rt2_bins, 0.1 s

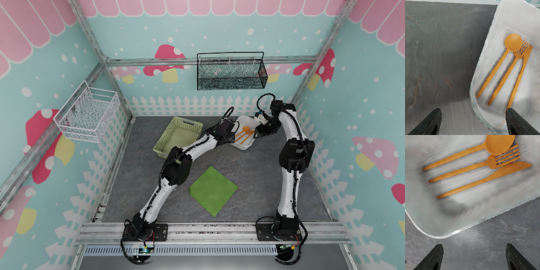R 483 -295 103, 10 31 -95, 43 -87 -24, 71. L 500 -105 76, 61 -33 -72, -24 -94 22, 71. Camera -123 44 884, 62 0 -79, 0 -100 0

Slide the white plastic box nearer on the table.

0 128 128 128 128 128 128 64 129 128 124 129 129 128 65
